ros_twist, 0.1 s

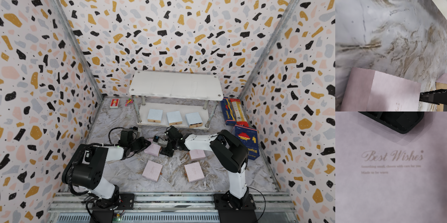R 282 65 14, 15 55 -82, 96 -28 -2, 43. L 308 148 49, 46 -67 -59, 5 -64 76, 4. Camera -117 52 870, 64 -2 -77, -1 -100 2

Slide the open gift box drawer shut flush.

right_twist: {linear: {x: -0.010, y: -0.019, z: 0.015}, angular: {x: -0.06, y: 0.04, z: -0.03}}
right_gripper: {position: 0.044}
left_twist: {linear: {x: 0.037, y: -0.018, z: 0.087}, angular: {x: -0.17, y: -0.21, z: -0.05}}
left_gripper: {position: 0.005}
